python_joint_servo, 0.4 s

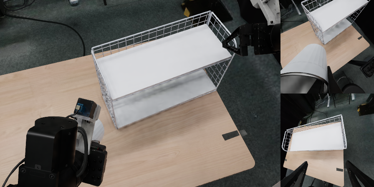R joints -26 98 114 -77 -32 -15, 382 -317 325, 62 30 -73, 8 -94 -32, 94. L joints -28 62 74 -61 3 2, 247 88 281, 55 -35 -76, -53 -85 1, 8. Camera 54 43 785, 49 -15 -86, -29 -96 0
right.servo_j([-0.458, 1.702, 1.994, -1.338, -0.567, -0.267])
right.gripper.move(0.094)
left.servo_j([-0.488, 1.088, 1.291, -1.063, 0.057, 0.043])
left.gripper.move(0.008)

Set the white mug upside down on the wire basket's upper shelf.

right.servo_j([-0.379, 1.519, 1.760, -1.261, -0.862, 0.076])
left.servo_j([-0.480, 0.958, 1.154, -0.680, 0.214, 0.261])
left.gripper.move(0.000)
